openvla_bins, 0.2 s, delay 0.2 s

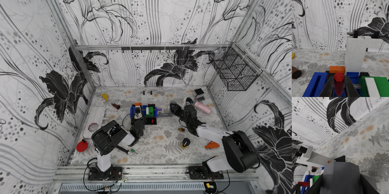R 204 70 898, -36 -45 82, 72 43 55, 57. L -52 93 897, -5 -75 67, 100 -5 1, 16. Camera 895, -1 -64 -77

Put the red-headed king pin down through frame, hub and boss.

128 127 127 129 127 128 42 128 129 129 127 127 130 0
